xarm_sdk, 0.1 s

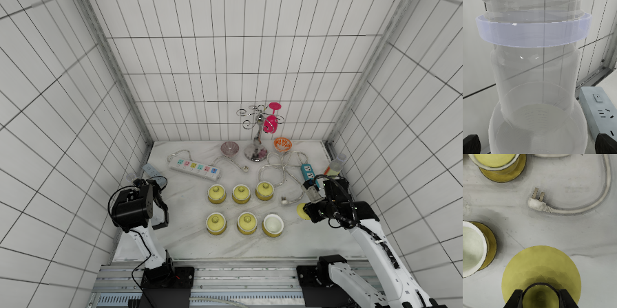R 216 -260 166, 43 19 -88, 40 -92 0, 28. L 357 502 100, 64 75 -13, 76 -65 -1, 91. Camera -98 47 896, 64 1 -77, -1 -100 -1
right.set_servo_cartesian([216.4, -259.6, 165.6, -179.8, -27.9, 23.4])
right.set_gripper_position(257)
left.set_servo_cartesian([357.3, 501.8, 100.3, -174.0, -82.3, 43.4])
left.set_gripper_position(841)

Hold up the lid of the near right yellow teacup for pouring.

right.set_servo_cartesian([213.0, -242.5, 162.8, -179.8, -27.7, 25.9])
right.set_gripper_position(196)
left.set_servo_cartesian([325.3, 478.2, 95.3, -168.1, -76.7, 39.6])
left.set_gripper_position(850)
